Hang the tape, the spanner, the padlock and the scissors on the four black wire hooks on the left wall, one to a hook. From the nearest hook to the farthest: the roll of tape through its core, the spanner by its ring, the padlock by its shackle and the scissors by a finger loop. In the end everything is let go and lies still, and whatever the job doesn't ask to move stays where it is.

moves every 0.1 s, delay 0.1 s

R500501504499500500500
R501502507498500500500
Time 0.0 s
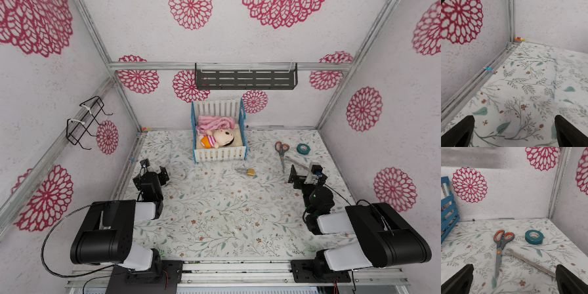C550 R590663356512505599599499488092 L414678358454530584588503547092

R502505518495500499500
R503508526493500499500
R504513535489500498500
R505518539486499497500
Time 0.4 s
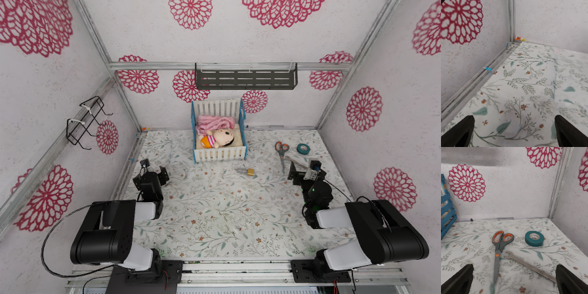C550 R591663361513508599599498487092 L414678358454530584588503547092

R504518532486499497500
R505521532485499497500
R505524533483498497500
R507525538482498497500
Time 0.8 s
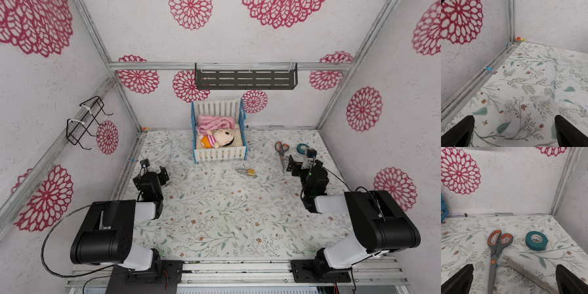C550 R593666373513519597599495487092 L414678358454530584588503547092

R509525539481498498500
R509527537479498498500
R509527532479498498500
R511529530477498499500
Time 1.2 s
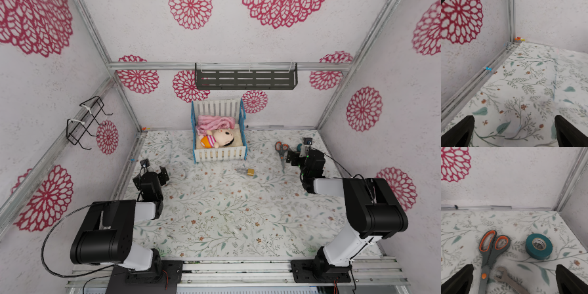C550 R595669386513531594599492489092 L414678358454530584588503547092

R514531529476498499500
R512529523478498500500
R515530520476497501500
R516531519473497502500
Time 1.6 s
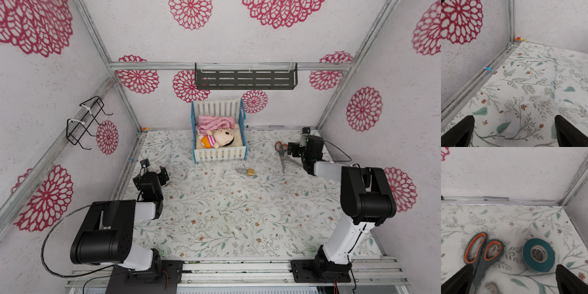C550 R600673399513546588599490490092 L414678358454530584588503547092

R519529518471497503500
R520529512470497503500
R512529498475497503500
R510530490475496504500
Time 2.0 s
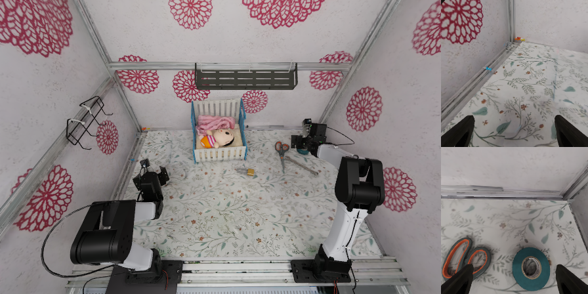C550 R608676410511565575599490494092 L414678358454530584588503547092

R509529487475496505500
R509522491479497505500
R510518489481498505500
R508518486481498505500
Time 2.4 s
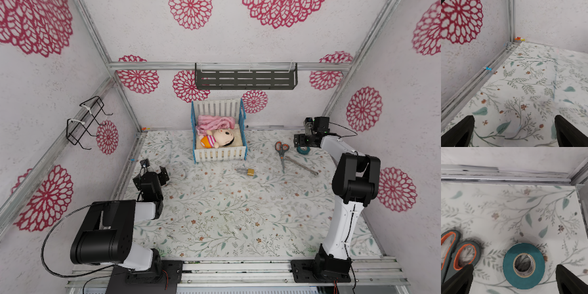C550 R612681411508578562600493497092 L414678358454530584588503547092

R506517487482497505500
R504516488485498504500
R503516485486498504500
R503514485486498504500
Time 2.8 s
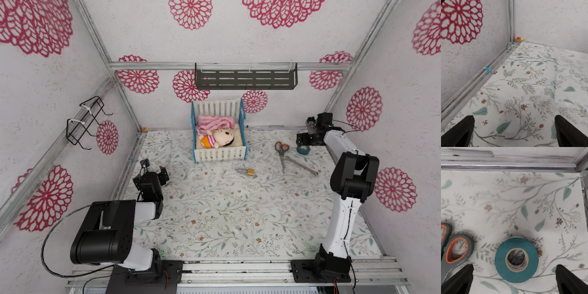C550 R615682410505585552600496498092 L414678358454530584588503547092

R503512488488498504500
R503511489489498504500
R502512488490498504500
R500511490492498503500
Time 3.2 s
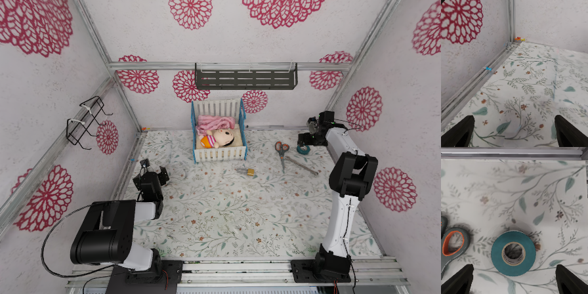C550 R617683408503589546600498498092 L414678358454530584588503547092

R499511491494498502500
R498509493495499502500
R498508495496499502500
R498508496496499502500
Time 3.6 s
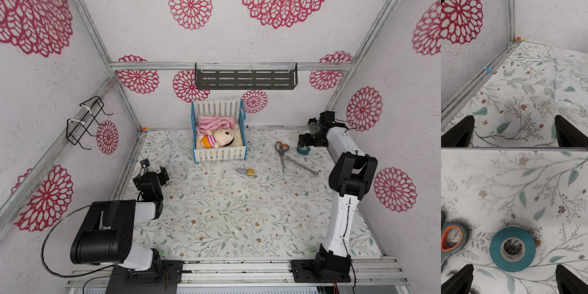C550 R617684407502590543600499499092 L414678358454530584588503547092

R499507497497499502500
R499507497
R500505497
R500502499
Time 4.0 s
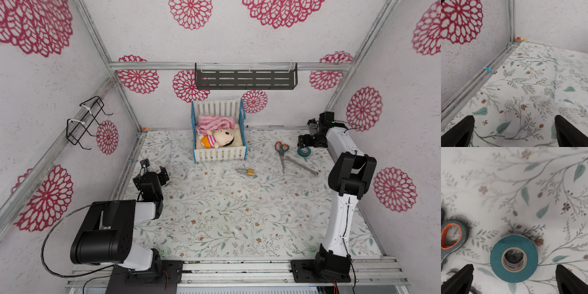C550 R617686406500591540600500500092 L414678358454530584588503547092

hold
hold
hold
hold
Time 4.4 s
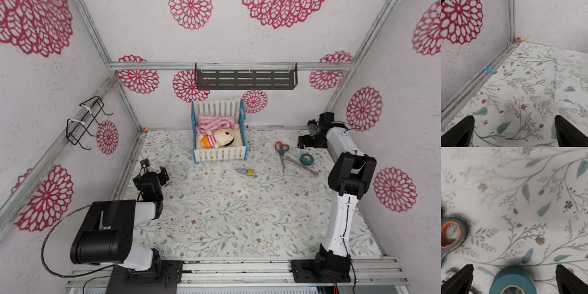C550 R617686406499592539600501500092 L414678358454530584588503547092

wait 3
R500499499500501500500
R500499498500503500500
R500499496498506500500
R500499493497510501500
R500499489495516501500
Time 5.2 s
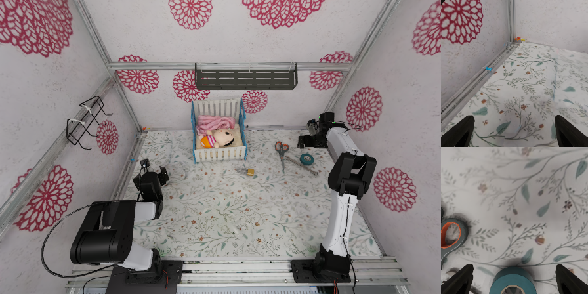C550 R617686406500592539600501498092 L414678358454530584588503547092

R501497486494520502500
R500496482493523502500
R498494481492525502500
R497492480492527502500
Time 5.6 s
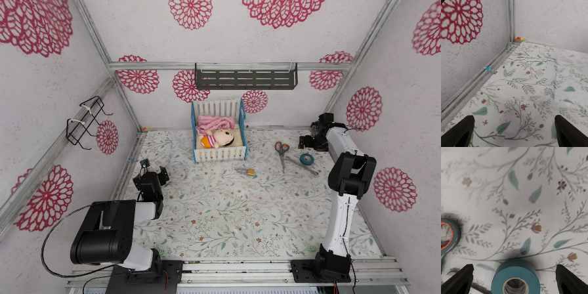C550 R618688402503594533598503481092 L414678358454530584588503547092

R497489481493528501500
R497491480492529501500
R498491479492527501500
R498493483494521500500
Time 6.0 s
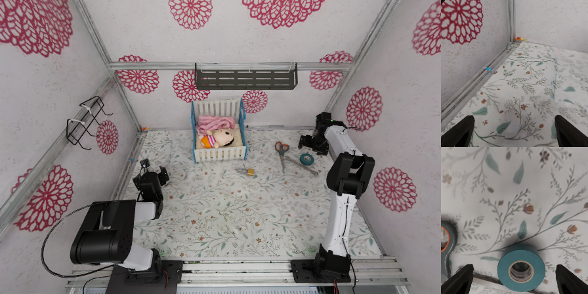C550 R618687398507596526592504461092 L414678358454530584588503547092

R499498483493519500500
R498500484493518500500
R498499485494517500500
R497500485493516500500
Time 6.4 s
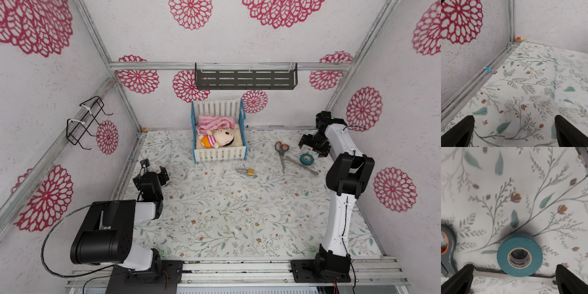C550 R618685395509598519582504443092 L414678358454530584588503547092

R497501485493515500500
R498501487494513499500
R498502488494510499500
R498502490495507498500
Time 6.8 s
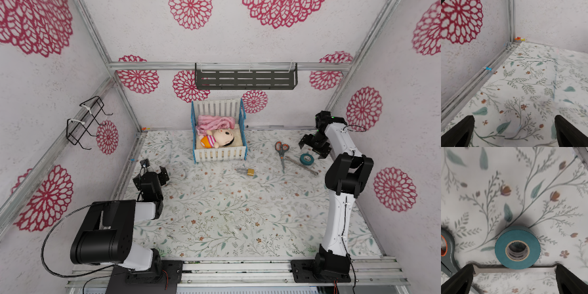C550 R618684392509599514574503433092 L414678358454530584588503547092

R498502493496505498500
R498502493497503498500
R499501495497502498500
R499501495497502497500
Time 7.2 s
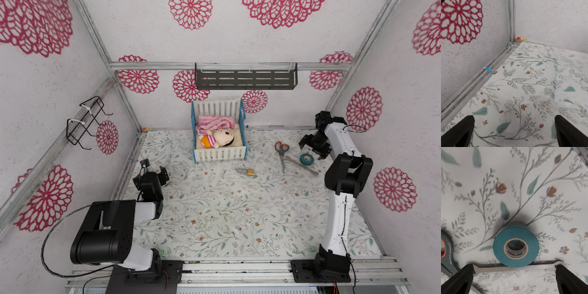C550 R618684392509599513572502430092 L414678358454530584588503547092

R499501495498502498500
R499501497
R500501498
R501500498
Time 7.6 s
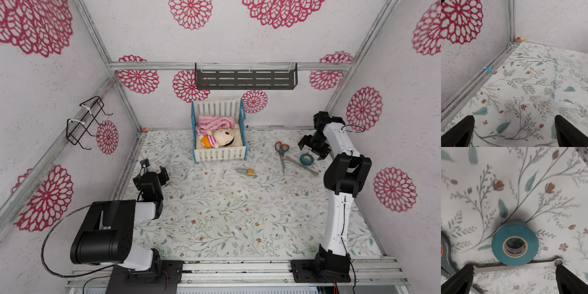C550 R617685391511599511571500429092 L414678358454530584588503547092

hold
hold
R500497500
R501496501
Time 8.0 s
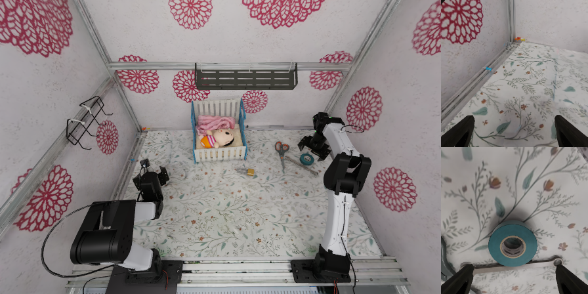C550 R617686390511599509570499429092 L414678358454531584588503547092

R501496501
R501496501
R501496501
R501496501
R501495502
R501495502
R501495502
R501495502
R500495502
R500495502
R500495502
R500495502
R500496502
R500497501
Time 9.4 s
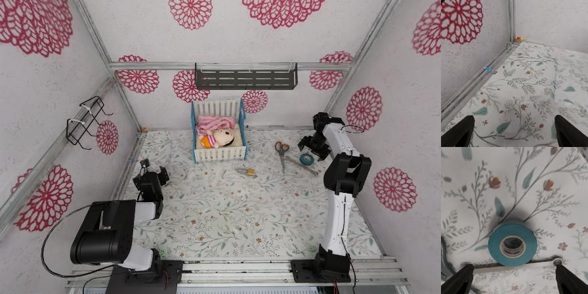C550 R617686390511599509570499429092 L414678358455531584588503547092

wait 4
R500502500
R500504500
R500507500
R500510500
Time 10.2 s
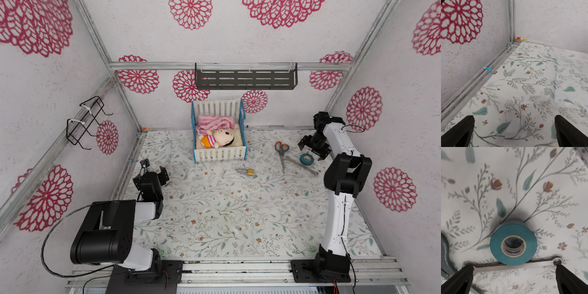C550 R617685390511599511570500429092 L414678358455531584588503547092

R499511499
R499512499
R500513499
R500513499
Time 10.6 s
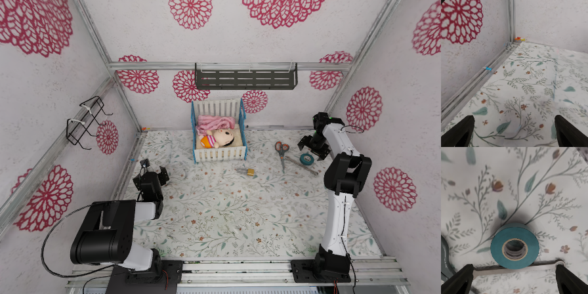C550 R617686391512599512570500429092 L414678358455531584588503547092

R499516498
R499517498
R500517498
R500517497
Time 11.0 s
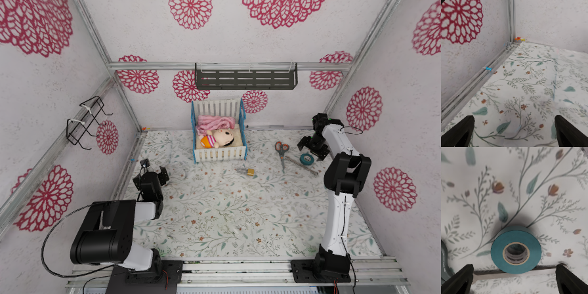C550 R617688391512599512570501429092 L414678358455531584588503547092

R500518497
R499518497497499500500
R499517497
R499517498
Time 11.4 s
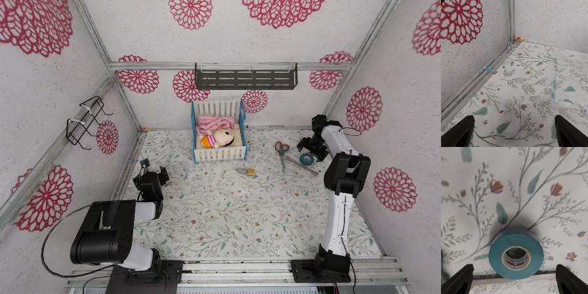C550 R617690392512599512570501429092 L414678358455531584588503547092

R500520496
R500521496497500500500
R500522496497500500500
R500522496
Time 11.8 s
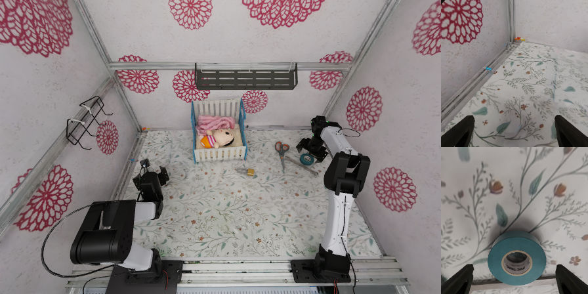C550 R617692392512599512570501429092 L414678358455531584588503547092

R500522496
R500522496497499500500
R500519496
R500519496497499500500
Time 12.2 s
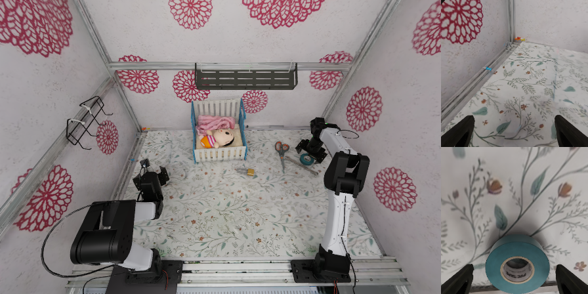C550 R617694392512598513570501429092 L414678358455531584588503547092

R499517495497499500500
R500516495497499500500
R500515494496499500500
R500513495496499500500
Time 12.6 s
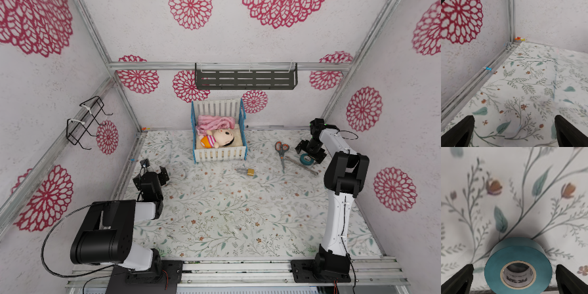C550 R617696392512598513570501429092 L414678358455531584588503547092

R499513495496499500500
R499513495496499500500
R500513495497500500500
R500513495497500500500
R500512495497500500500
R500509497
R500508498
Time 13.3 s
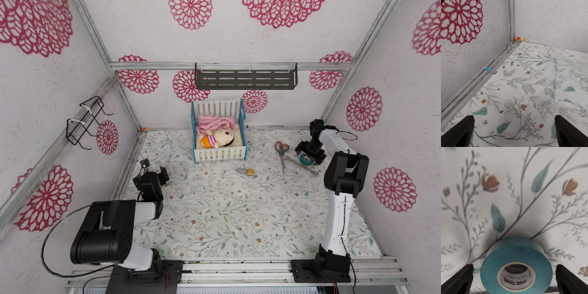C550 R617697391512599512570500429092 L414678358455531584588503547092

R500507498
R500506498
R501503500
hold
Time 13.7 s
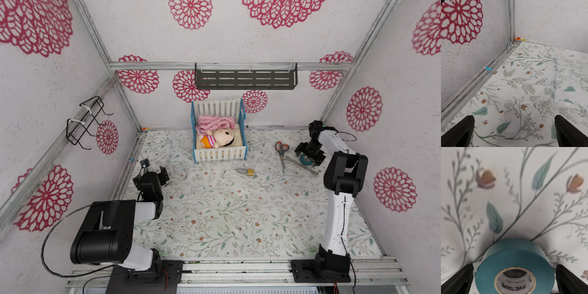C550 R617699391511599510571499429092 L414678358455531584588503547092

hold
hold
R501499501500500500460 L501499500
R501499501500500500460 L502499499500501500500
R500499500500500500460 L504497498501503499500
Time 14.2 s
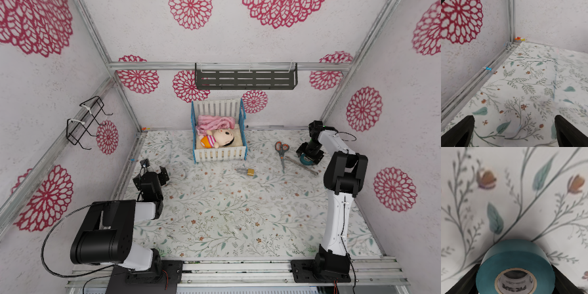C550 R617699391511599511571500429072 L414678358455531584588503547092

R500499500500500500460 L506496497502504499500
R500499500500500500460 L510493496503506498500
R501499500500500500460 L514490496504508498500
R500497500 L517485495505510498500
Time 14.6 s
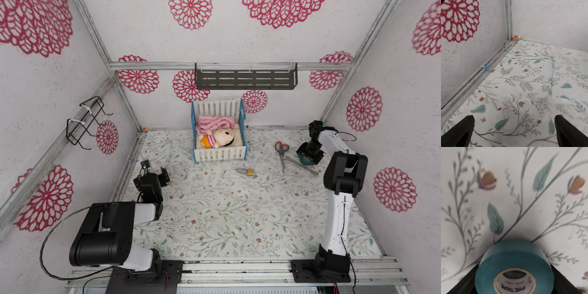C550 R617699391511599511571500429070 L415678357458531585590502544092

R500494500 L519485494505511497500
R499488500 L523484493506513497500
R499481500 L527486493505515497500
R495472499501499502490 L530487492505517496500
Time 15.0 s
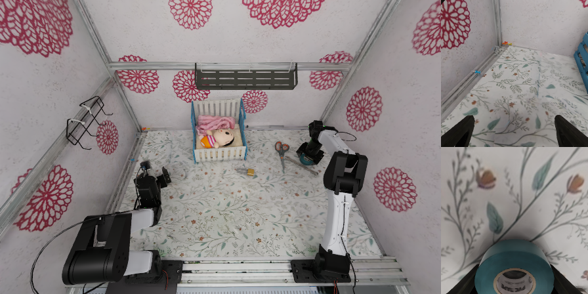C550 R617698391511599510571499429070 L420673356467527590594497535092

R490466497501498503490 L531485492505518496500
R480462492501496507490 L531485492505518496500
R470458489501494510490 L531486491505518496500
R471460492502494509490 L524493494503514497500
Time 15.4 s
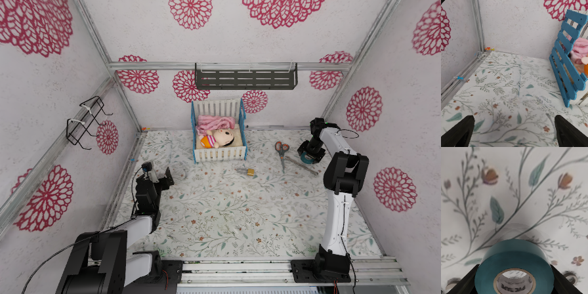C550 R616695389509599507571499430070 L428668354482522596598492520092

R464454492505493511490 L523494493502513497500
R459450492507491513490 L523494493502513497500
R459452490507491513490 L522491493503512497500
R455455487506491515490 L522490493504513497500
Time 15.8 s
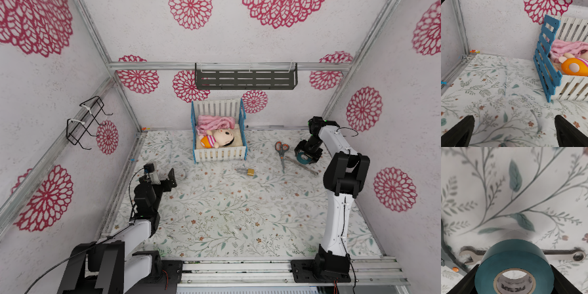C550 R607689386499600506575505434070 L433666352494520598599489508092

R452461485505490516490 L522492493503513497500
R450464483504490517490 L522492492503513497500
R448463483504489518490 L522490491504512496500
R448461483504489518490 L523490491504513496500
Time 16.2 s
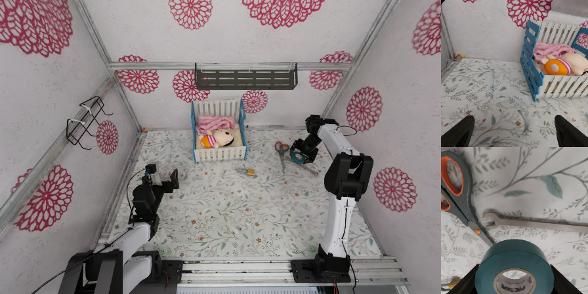C550 R598684383488599507579513440070 L438664351505517598599487498092

R449460483505490518490 L523491491504513496500
R448460481504490519490 L523489492504513496500
R448460480504489519490 L523488492505513496500
R448460481504489519490 L523486491505513496500
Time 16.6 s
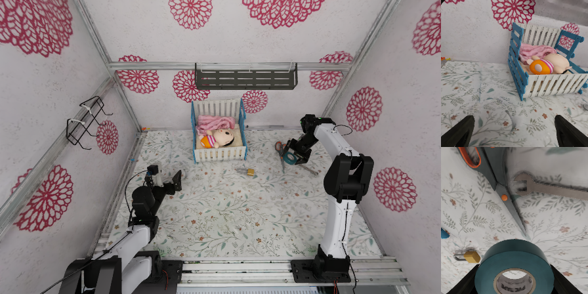C550 R585679379474596505582525448071 L443662349515514598598484487092

R448461479504489520490 L523486491505513496500
R447460478504489520490 L523484491506513496500
R449460478504490520490 L523485491506513496500
R448459478504490520490 L522484491506513496500
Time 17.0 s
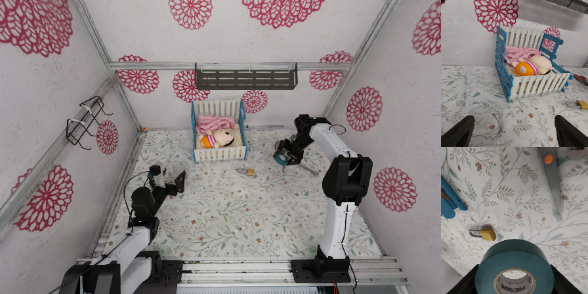C550 R571675375460592501582536456071 L449659348527510596595482475092

R448458477504490521490 L522483490507513496500
R449459477503490521490 L522482490507513496500
R449458477503490521490 L523481490507513496500
R449458477503489521490 L523482490507513496500
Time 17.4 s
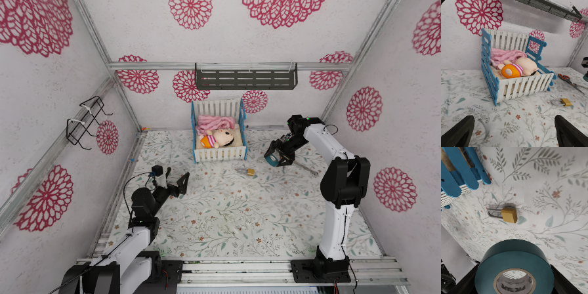C550 R556669370446584496579549464071 L455656346539506592591479463092

R450458476503490521490 L522481490508513496500
R450457475503489522490 L521481490508513496500
R450455474503490522490 L521482490507513496500
R451455476504490523490 L522484490506513496500
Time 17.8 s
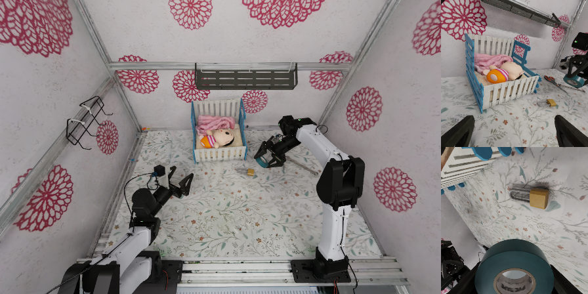C550 R545666366437577491576558470071 L460653344548501588586478454092

R451455476504490523490 L522483490507513496500
R451454477504490523490 L521483491507513496500
R452454477504490523490 L520481491507512496500
R452453477504490524490 L520480490507512496500
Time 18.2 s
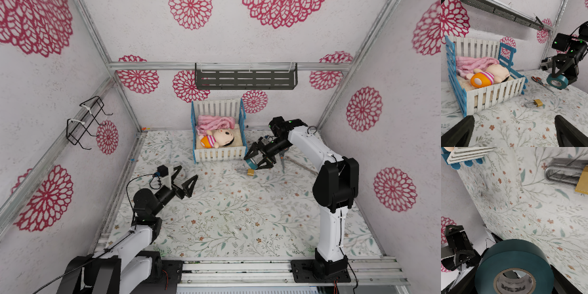C550 R530660360427566483568570478071 L467651342559496581578477442092

R452453477503490524490 L520478490508512496500
R454453477503490524490 L519478492508512497500
R454453477502490524490 L518479493508511497500
R454453478502490524490 L518477494508511497500
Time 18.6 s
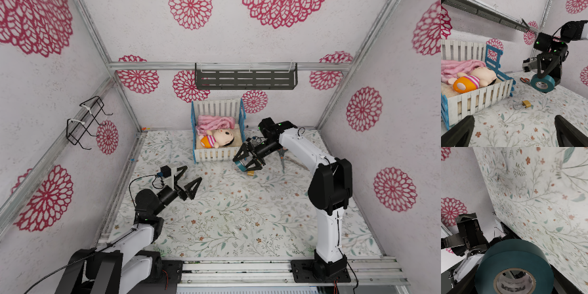C550 R516655354420555475559579485071 L472649340567492574571476434092

R455453479501491524490 L517477494508510496500
R457454480501491523490 L515478494508509496500
R461457482500491522490 L513479495507508497500
R466460484500492521490 L511480495507507497500
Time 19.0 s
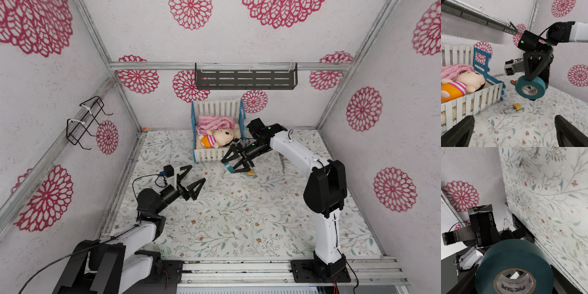C550 R503650349415543469548587490071 L477647338573489568564477427092

R474464487500493518490 L508481496506506498500
R478468489500494516490 L507484497506505498500
R482471489499494514490 L507486498505504498500
R483473489499494513490 L506486498505504498500
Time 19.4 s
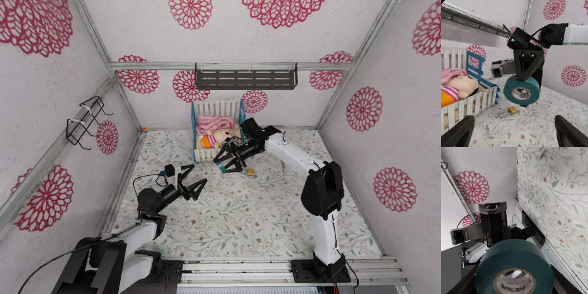C550 R496645347413535465540591493071 L478644337575486564561478424092

R485475489499494512490 L506486498505503498500
R487477490499495512490 L505486499505503498500
R489478491499495511490 L505487499504503499500
R490479491499495511490 L504488500504502499500
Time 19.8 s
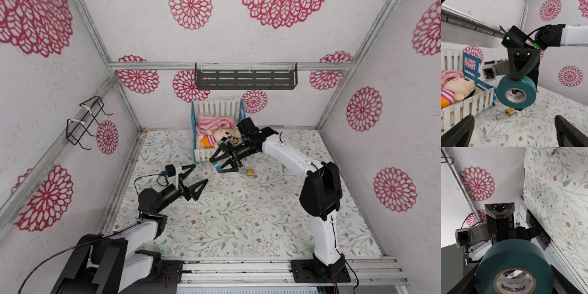C550 R492643346412530463535593493071 L480644337577484562559478422092

R490479489499494510490 L504488499504503499500
R490480488499494510490 L504489499504502499500
R493482489499495509490 L504489499504502499500
R495482490499495508490 L503489500503502499500
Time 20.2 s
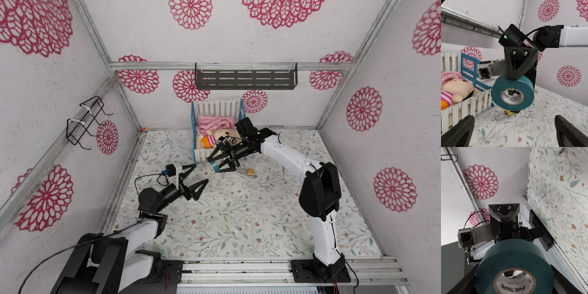C550 R490642345412528462532594494071 L480643337578484561558479421092

R497484491499496507490 L502490500503501499500
R498484491499496507490 L502490500503501499500
R498484491499496507490 L502491500503501499500
R498484490499496507490 L502491500503501499500
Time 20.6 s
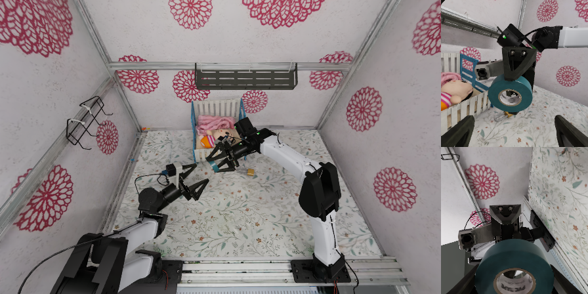C550 R489641345411527462531595494071 L481643337578483560557479421092

R499485491499496506490 L501493500
R499486492500497505490 L501497500
R501487495501498504490
R501489497
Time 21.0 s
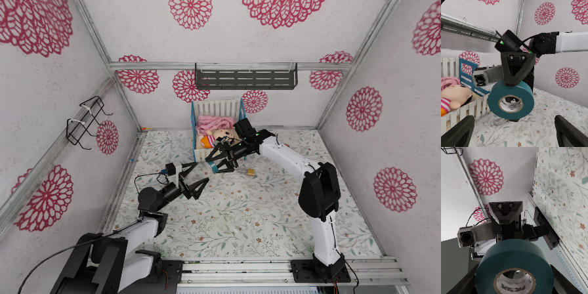C550 R488640344412522459527596493071 L481640337578481559556481420092

R502492498
R502493498
R502494499
R501497500
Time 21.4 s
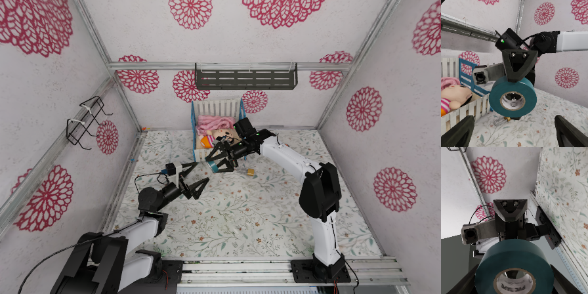C550 R488638343412521458526596494071 L481641337578481559556481420092

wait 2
R500502501
R500502501 L501499501
L502499501
L504499503
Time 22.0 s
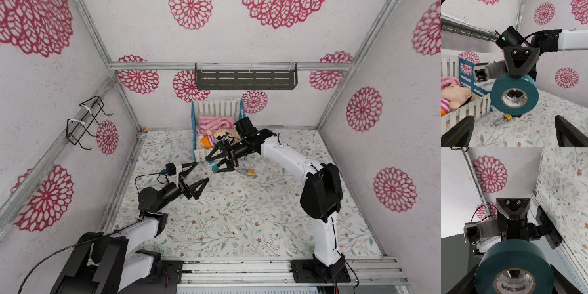C550 R489637343411521458525597494070 L481640337578481559556481419092

L505500505500500499500
L505501505
L504500506
L504496506
